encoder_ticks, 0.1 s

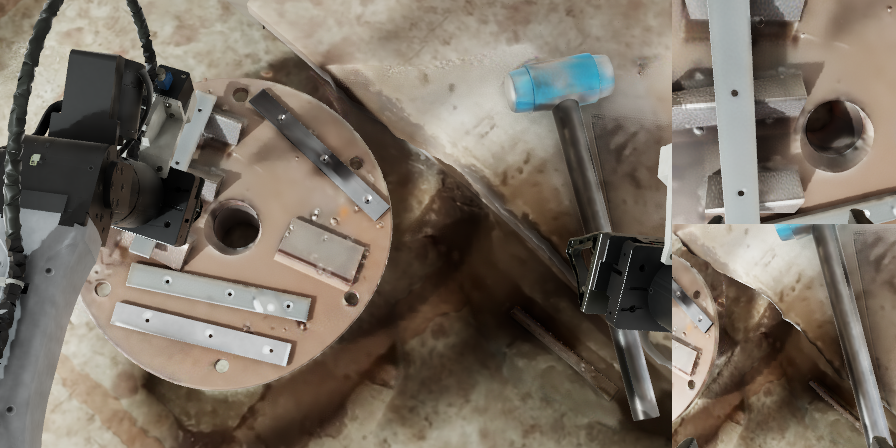R joints -13 70 83 -74 -21 -2, 273 -230 277, 52 25 -82, -1 -95 -30, 76. L joints -8 96 86 -66 8 10, 353 159 163, 22 -18 -96, -33 -94 10, 54. Camera 87 0 1049, 27 0 -96, 0 -100 0
1901,2847,2995,1201,1804,2024,76,1961,3146,3031,1295,2142,2159,54

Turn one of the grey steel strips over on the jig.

1900,2846,2994,1202,1800,2019,76,1959,3131,3016,1331,2108,2167,55
